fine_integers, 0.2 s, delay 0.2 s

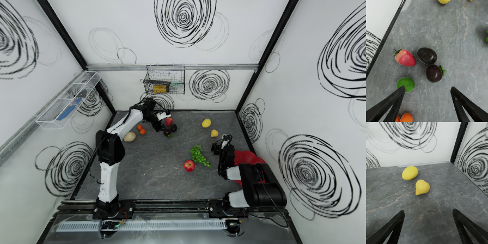R 359 -324 80, 93 -10 -34, -12 -99 -4, 91. L 485 80 128, 25 -44 -86, -91 -40 -6, 84. Camera -57 -60 799, 64 -1 -77, -1 -100 0
35860,-32395,8005,25306,-1877,17806,9060,48496,7968,12846,23533,-15618,6804,8409

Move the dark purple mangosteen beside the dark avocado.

35862,-32395,8009,25305,-1877,17809,9060,46939,7762,12550,23202,-15739,5923,8360
